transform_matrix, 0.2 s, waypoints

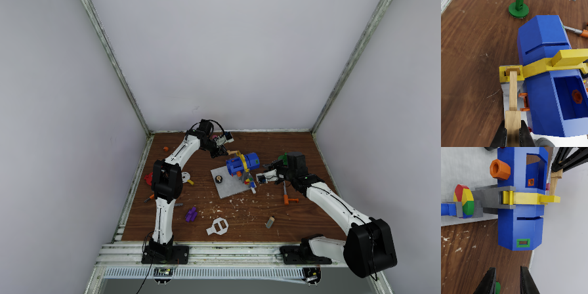R 342 -158 173, 61 52 -60, 60 20 77, 26. L 454 36 159, 11 -71 -70, -98 -21 6, 13. Camera -130 49 910, 64 2 -77, 0 -100 -2
right matrix: -0.519 0.602 0.607 0.342 0.834 0.199 0.515 -0.158 0.189 0.774 -0.605 0.173; gripper: 0.026
left matrix: 0.191 -0.975 0.110 0.454 -0.672 -0.212 -0.710 0.036 0.716 0.062 -0.696 0.159; gripper: 0.013

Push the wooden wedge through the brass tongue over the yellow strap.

right matrix: -0.520 0.600 0.608 0.342 0.833 0.200 0.515 -0.158 0.188 0.774 -0.604 0.173
left matrix: 0.191 -0.976 0.101 0.459 -0.669 -0.205 -0.714 0.030 0.718 0.069 -0.693 0.148; gripper: 0.000
